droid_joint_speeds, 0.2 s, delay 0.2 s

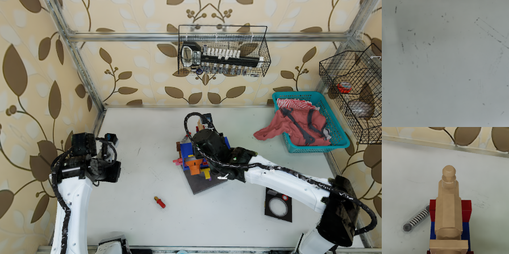R joints 55 97 82 -22 37 24, 357 21 248, 86 19 -48, 21 -98 -1, 64. L joints 13 61 65 -69 10 19, 242 333 213, 46 -6 -89, -14 -99 -1, 18. Camera -120 54 893, 63 2 -78, 1 -100 -2

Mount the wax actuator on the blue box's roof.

[0.01, -0.02, -0.09, 0.07, 0.01, 0.02, 0.75, 0.00, 0.00, 0.00, 0.00, 0.00, 0.00, 0.82]
